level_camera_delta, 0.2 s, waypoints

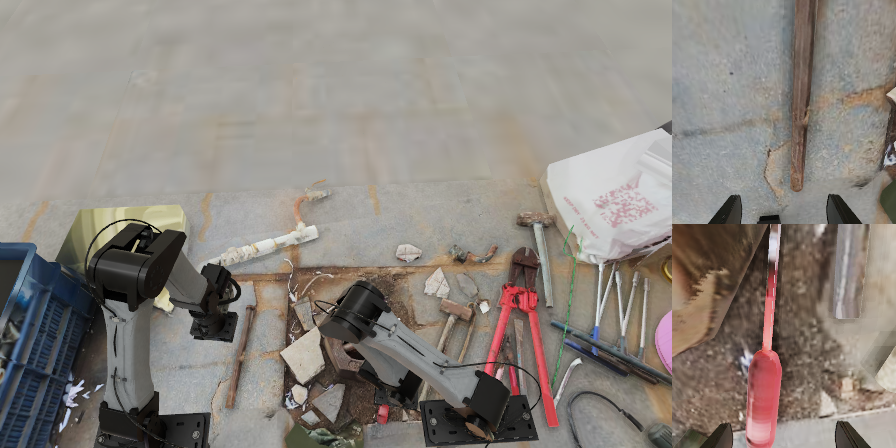R 135 1150 226, 2 99 11, 99 0 -14, 59. L -308 1043 350, 0 100 -1, 100 0 -10, 49. Camera 1201, -1 83 55, 100 1 0

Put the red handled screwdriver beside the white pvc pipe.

R483523500504512500489 L500500500500500500501
